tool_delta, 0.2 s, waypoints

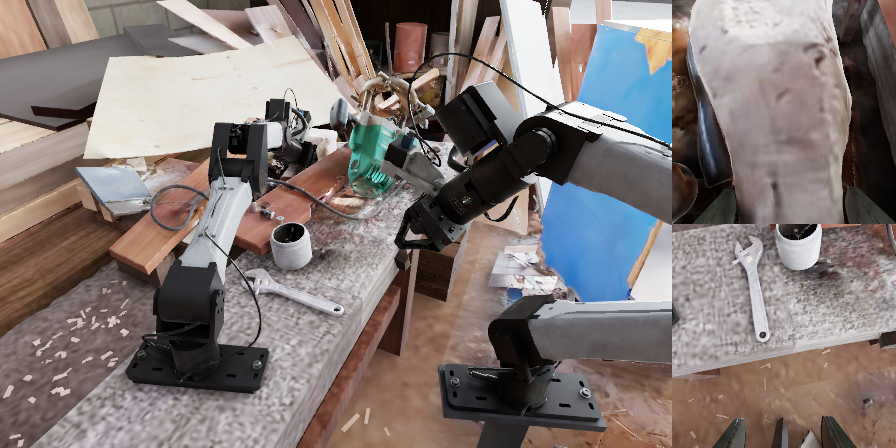R 108 357 513, -51 78 37, 59 0 81, 44. L -85 526 1130, 34 60 73, 91 0 -42, 63. Camera 545, 0 55 83, 100 0 0

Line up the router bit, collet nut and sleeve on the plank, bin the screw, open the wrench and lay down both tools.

R500500500500500500499 L506500496501500500459
